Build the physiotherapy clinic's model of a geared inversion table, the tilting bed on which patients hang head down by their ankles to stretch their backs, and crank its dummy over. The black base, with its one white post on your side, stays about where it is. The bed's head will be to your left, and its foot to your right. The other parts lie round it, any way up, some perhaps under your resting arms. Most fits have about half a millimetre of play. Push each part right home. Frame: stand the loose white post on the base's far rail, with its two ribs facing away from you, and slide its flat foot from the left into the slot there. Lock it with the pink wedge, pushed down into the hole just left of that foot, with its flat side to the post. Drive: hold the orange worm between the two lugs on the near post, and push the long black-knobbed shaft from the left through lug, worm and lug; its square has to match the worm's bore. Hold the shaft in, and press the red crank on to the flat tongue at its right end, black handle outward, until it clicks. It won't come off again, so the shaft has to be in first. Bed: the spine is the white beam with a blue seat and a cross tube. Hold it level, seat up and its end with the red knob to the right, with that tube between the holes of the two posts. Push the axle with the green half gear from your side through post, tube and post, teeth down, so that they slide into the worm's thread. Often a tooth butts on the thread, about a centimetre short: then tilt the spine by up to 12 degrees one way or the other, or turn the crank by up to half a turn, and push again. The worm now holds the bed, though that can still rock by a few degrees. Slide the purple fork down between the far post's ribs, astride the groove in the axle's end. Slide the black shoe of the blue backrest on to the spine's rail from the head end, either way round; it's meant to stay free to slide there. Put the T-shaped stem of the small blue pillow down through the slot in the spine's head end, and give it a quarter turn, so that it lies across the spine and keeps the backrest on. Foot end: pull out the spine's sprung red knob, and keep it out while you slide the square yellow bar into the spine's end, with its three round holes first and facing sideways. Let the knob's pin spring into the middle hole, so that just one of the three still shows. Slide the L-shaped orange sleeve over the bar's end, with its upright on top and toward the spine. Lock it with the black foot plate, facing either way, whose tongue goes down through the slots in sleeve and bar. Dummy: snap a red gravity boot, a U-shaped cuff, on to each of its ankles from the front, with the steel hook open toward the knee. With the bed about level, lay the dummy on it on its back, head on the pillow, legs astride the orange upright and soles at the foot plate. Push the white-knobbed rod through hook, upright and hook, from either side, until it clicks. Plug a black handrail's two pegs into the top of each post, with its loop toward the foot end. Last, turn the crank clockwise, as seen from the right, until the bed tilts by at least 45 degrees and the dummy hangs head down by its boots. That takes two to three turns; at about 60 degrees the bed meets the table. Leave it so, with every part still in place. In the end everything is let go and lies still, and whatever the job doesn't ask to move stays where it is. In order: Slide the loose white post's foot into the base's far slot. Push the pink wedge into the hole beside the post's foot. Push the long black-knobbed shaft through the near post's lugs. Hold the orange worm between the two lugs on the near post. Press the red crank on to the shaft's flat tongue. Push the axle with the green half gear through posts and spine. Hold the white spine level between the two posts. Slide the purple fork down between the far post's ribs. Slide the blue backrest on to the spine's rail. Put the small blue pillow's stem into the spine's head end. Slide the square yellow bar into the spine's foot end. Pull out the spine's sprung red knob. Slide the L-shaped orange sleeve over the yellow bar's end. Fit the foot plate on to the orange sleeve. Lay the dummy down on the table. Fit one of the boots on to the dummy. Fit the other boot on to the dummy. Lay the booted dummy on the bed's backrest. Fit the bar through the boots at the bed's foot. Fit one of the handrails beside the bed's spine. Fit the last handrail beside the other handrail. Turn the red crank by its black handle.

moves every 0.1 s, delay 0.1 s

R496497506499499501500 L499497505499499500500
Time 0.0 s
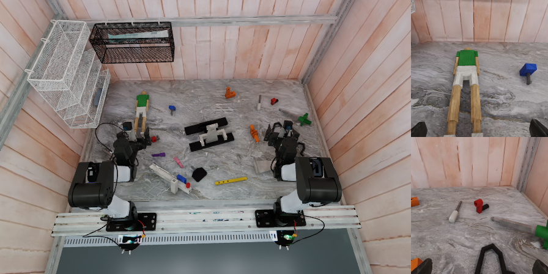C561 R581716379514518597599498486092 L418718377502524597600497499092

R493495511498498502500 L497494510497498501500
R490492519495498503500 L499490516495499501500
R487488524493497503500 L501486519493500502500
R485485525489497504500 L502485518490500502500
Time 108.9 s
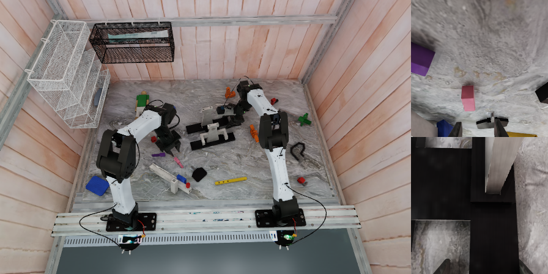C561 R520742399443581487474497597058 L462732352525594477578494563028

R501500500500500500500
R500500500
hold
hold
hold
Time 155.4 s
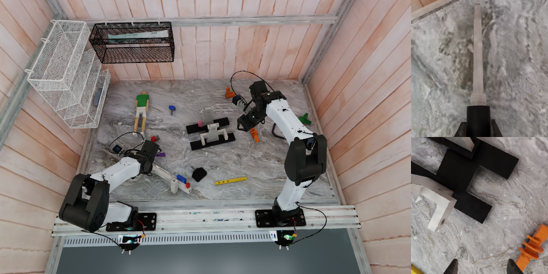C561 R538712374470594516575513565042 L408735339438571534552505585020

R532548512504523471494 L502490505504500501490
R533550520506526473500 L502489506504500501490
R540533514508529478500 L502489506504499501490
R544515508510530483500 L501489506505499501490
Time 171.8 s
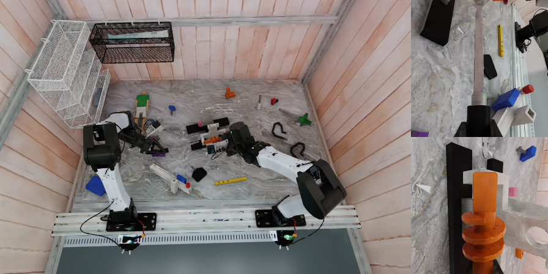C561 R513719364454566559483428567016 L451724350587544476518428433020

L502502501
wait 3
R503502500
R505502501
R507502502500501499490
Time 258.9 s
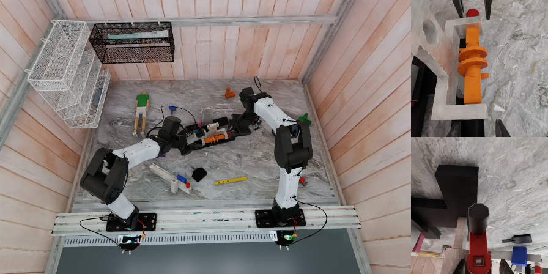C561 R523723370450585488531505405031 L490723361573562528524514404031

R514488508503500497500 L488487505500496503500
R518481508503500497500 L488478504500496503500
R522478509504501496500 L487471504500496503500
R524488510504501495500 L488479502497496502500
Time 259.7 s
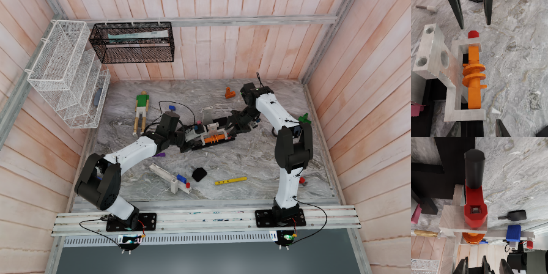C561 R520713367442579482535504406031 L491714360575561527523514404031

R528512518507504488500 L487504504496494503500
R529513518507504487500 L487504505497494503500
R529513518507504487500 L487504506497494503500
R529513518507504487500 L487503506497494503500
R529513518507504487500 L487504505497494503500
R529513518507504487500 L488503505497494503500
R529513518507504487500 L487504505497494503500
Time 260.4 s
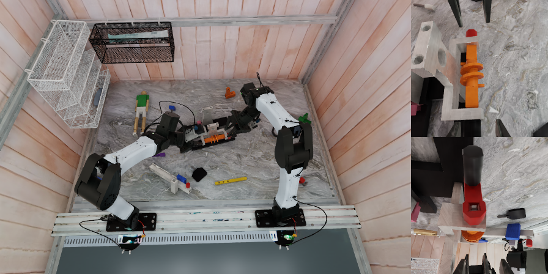C561 R520713367441579482534504406031 L491714359575561526523512404031

R528513517507503487500 L487503506497494503500
R523512514507502488500 L487504506497494503500
R517511510506501489500 L488503505497494503500
R513510508505500490500 L487503506497494503500
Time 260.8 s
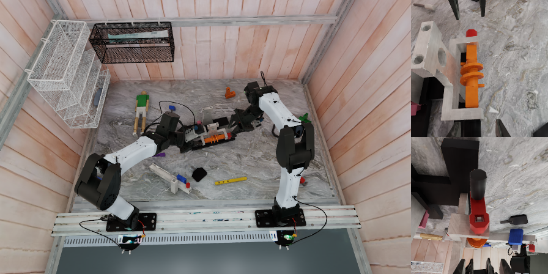C561 R523713369443581485532505405031 L491714359575561526523512404031

R513509507504500491500 L487504506497494503500
R513509506504500491500 L487503506497494503500
R512509506504500491500 L488503506497494503500
R512509506503500491500 L488503506497494503500
R513509506503501491500 L487503506497494503500
R512509506503501491500 L487503506497494503500
R512509506503501491500 L487503506497494503500
R513509506503501491500 L488503506497495503500
R513509506503501491500 L488503506497495503500
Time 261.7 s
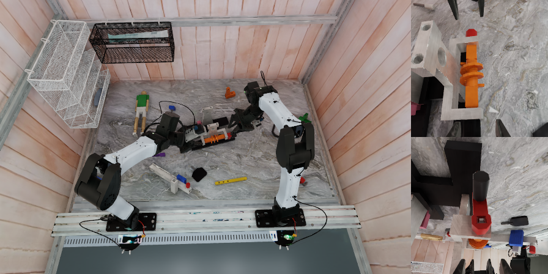C561 R523714370443581486532506405031 L491715359574562526523512403031

R513509506503501491500 L489502506498495503500
R512509506503500491500 L490501506499495502500
R512509506503501491500 L490500507499495502500
R512508505503501491500 L490500507499495502500
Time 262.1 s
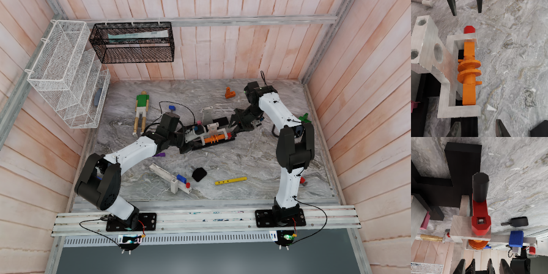C561 R524714370444582486532506406031 L490715358574563525523511403031

R511508505503500492500 L490500507499495502500
R510507505503500492500 L491500507499495502500
R510507505503500493500 L491500507499495502500
R510507505503501493500 L491500507500496502500
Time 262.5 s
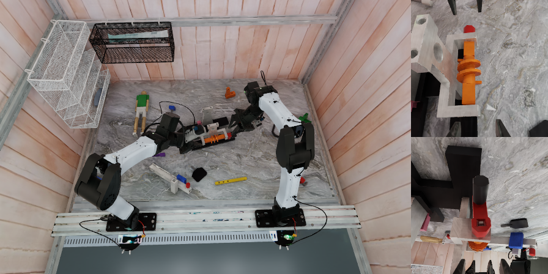C561 R524714370445582487532506406031 L490715358574563524524510403031

R510507505503501493500 L492500507500496502500
R510507505503500493500 L492499507501496502500
R510507504502501493500 L492499507501496502500
R510507504502501493500 L492499507501496502500
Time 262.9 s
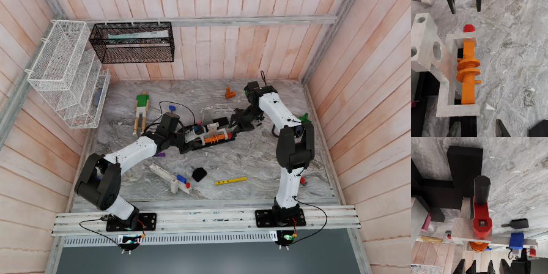C561 R524714370445582487532507406031 L490715358574563524524509403031

R510507504502501493500 L492499507501496502500
R510507504502501493500 L492499507501496502500
R510507504502501493500 L493499507500496501500
R509506503502500494500 L495500505
R507505502501500495500 L497500503
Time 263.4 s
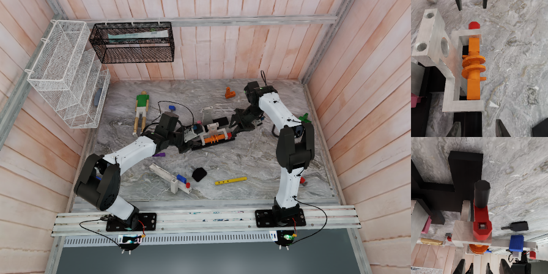C561 R525715371447584488532507406031 L489715359572564527526510404031

R505503501501500497500
R503502501
R502502501
R502502501
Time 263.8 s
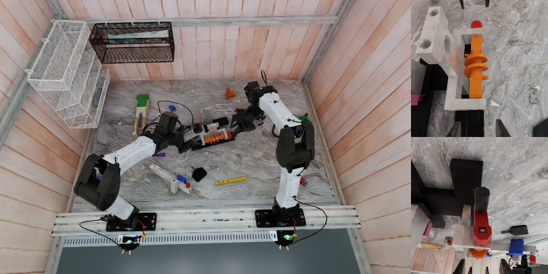C561 R526715371449585488532507406031 L488715360572564527527510404031

R509501502505498497500 L498498500496496501500
R515500504510495495500 L496496499493493502500
R524499503515489493500 L489494500487487503500
R530498501517485493500 L482494500483482503500
R538499499520479491500 L477496496478477504500
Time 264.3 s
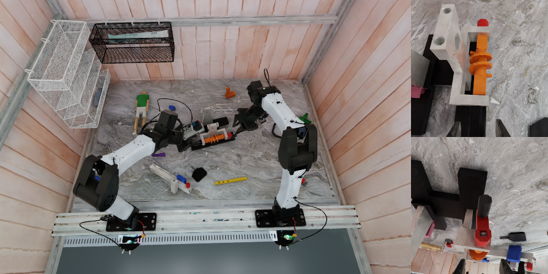C561 R530714372452587494537514408031 L487713360569566528534504406031

R544501497522474489500 L473500492474474506500
R548503497523470486500 L472503487471472506505
R549504497523468485500 L471506485469471507505
R550506499522466484500 L470513482467470507505
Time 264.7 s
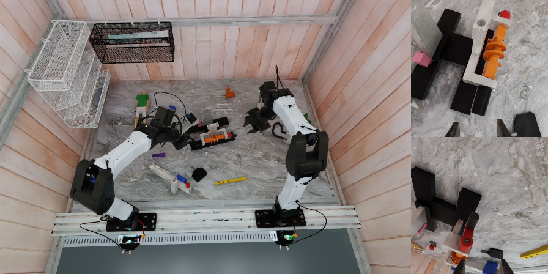C561 R543713371460591503556528422031 L480710360560575529556487418034

R551508499521465482500 L470518480465469508500
R552510500520464481504 L471520477466469508500
R552512502519463481500 L471520476466469509500
R553513505518462480500 L472522476466468510500
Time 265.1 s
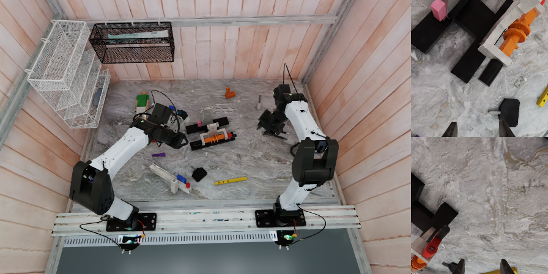C561 R559714370471595511580530448033 L472711356548585522578470445037

R553514507517462480500 L472522476467468510500
R553518510515461480500 L472522475467468511500
R552521512513461480500 L472521473468468511500
R552520516513461479500 L473521474469467512506
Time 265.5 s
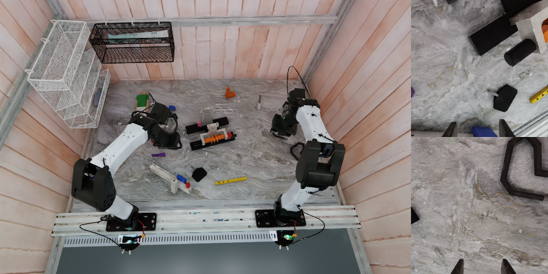C561 R576718371482597519596521481034 L465714350537592510592465480037

R551521518513461479500 L474521473469467513506
R550522520512461479500 L475521473469467514500
R549523522512462478500 L475520473469467515500
R547522524512463478500 L475520472470468517500
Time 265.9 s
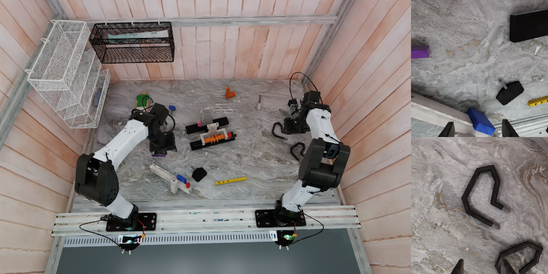C561 R593721375493596528599502515034 L459717346528596496595473518042

R546519525512463477500 L475519470470468518500
R543515527513464477500 L475519470471468519500
R539512528514464477500 L475518470471468521500
R535510527513467477500 L475518471472470521500
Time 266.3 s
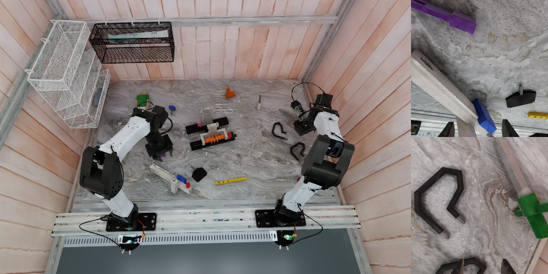C561 R607724381502592540587479544034 L453722340519596480586493551042

R533508526512469477500 L476517471473471522500
R528506523511472479500 L478515472476475521500
R524506520509475480500 L480513473478478521500
R518506517507480483500 L481512472479482519500
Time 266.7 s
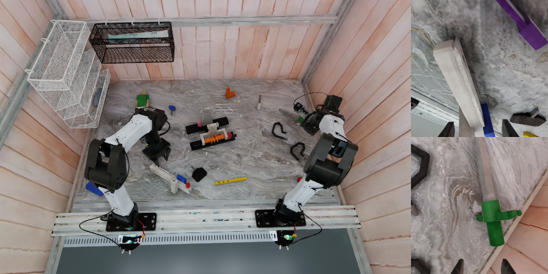C561 R618723387510585552565455561034 L448726337512594467568517572042

R514507515506483486500 L481512470479485517500
R505509508502488492500 L489508480487491511500
R499512502498491498500 L498504489494497505500
R495514500497494501500 L500502491495500503500
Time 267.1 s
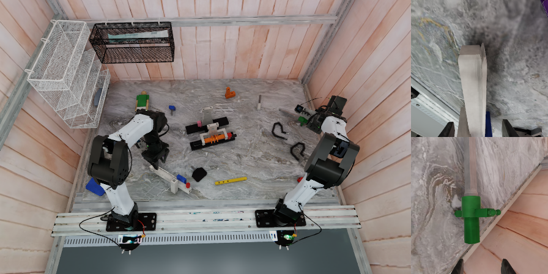C561 R623721390514580558549444566034 L446728335508592461555529578042

R495514500497496502500 L499503491495501503500
R496513501498498502500 L498502490494501503500
R497513501498498502500 L498502489494501503500
R497512501498498502500 L497502489494501503500
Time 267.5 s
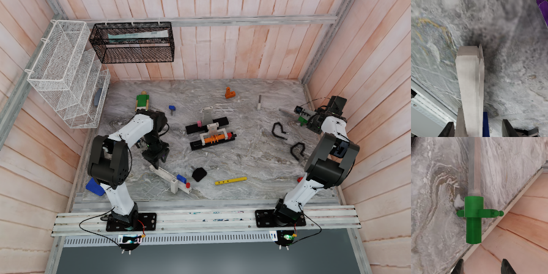C561 R622722389513581558547444568034 L447728336508592462554528579042

R497512501498499502500 L497502488494501503500
R497512501498499502500 L497502488494501503500
R497512501499499503500 L497502488494501503500
R497512501499499503500 L497502488494501503500
R497512501499499502500 L497501487493501503500
R497512501499499502500 L497501488493501503500
R497512501498499502500 L497501487493501503500
R497512501499499502500 L497501488494501503500
R495517498497499504500 L497502484491502503500
R494523495495499505500 L497503480489503503500
R496516496496499504500 L499510481491503502500
R498509498498500502500 L501517483493503502500
R498519504 L501524480493503502500
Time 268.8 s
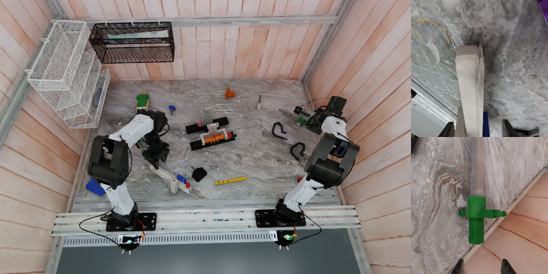C561 R622722389512581557547445569034 L447729335508592461554529579042

R499530511498499502500 L502528481494502501500
R500539517498499502500 L501527481494501501500
R501545520498500502500 L501526482495501501500
R503538521 L501517488496500501500
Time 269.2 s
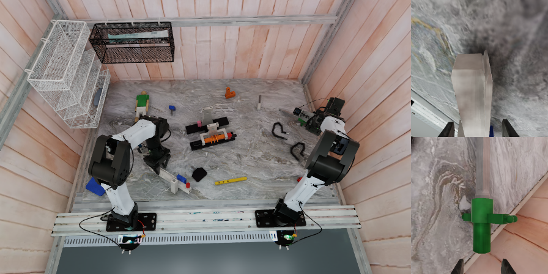C561 R623729390511583555548447570034 L447735331507591460556530578042

R502527524 L501509493497500501500
R497518517 L500504494497500501500
R493513509 L499504492496500501500
R490512503498499503500 L499503491495500501500
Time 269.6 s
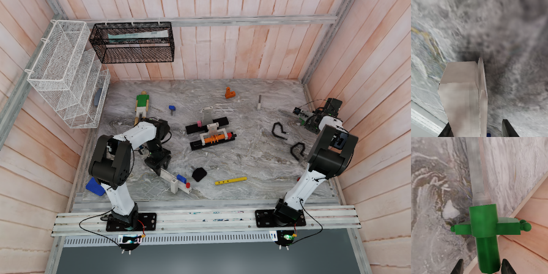C561 R626732395514581557547444568034 L447738332508592462556528578042

R491511502498499503500 L499503490495500501500
R492512502498499503500 L498503490495500502500
R492511502498499503500 L498503490495500502500
R492511502498499503500 L498503489494500502500
R492512502498499503500 L498502489494500502500
R492512502498499503500 L498502489494500501500
R492512502498499503500 L498502489494500501500
R492511502498499503500 L498502489494500502500
R492512502498499503500 L498503489494501502500
R492511502498499503500 L498503489494501502500
R492511502498499503500 L498502489494500502500
R492511502498499503500 L498502489494500501500
R492511502498499503518 L496503484491500502500
R492511502498499503518 L493504478488499504500
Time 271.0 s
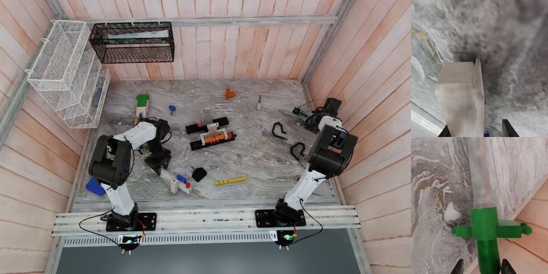C561 R625733395513581557547444569038 L447738332508592462555528579042

R499503502502498500510 L493505476487500504500
R508492502507497496500 L492505475487500504500
R510489502510496493500 L492504475486500504500
R509488502512494490500 L493503475487500504500
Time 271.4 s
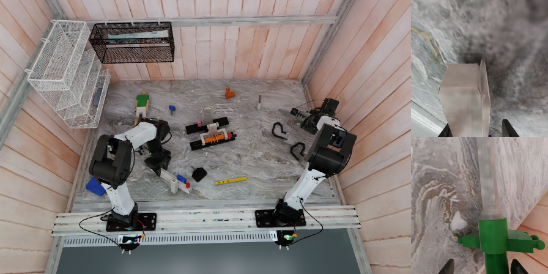C561 R623735396511581557546445570052 L447738331507591460555530578042

R510485503514492487500 L495502481490500503500
R509483503515491486500 L497501488494500502500
R509482504515490486500 L497501488494500501500
R508481505516490485500 L497501488494500502500
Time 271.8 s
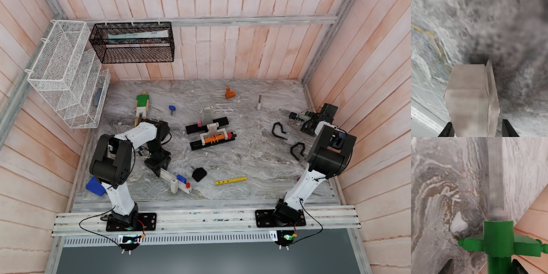C561 R623736396512575565537436567052 L447738330507591459555531578042

R508480505517489485500 L499501493496500501500
R508479505517489485500 L500500498499500500500
R507483505516489486500 L500500497
R506488505515490486500 L500500496
